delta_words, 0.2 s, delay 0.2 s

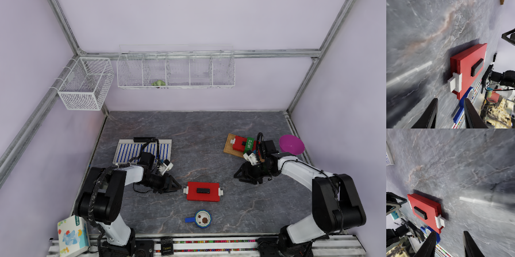R 215 823 392, -63 77 8, 76 64 -12, 32. L -67 852 353, 81 59 -2, 59 -81 -7, 33. Camera 894, 1 77 64, 100 -1 0

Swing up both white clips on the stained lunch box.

R left 41 down 25 near 51 tipaway 3 ccw 5 tipleft 16 open 1 L right 7 near 1 tipnear 2 tipright 2 close 1
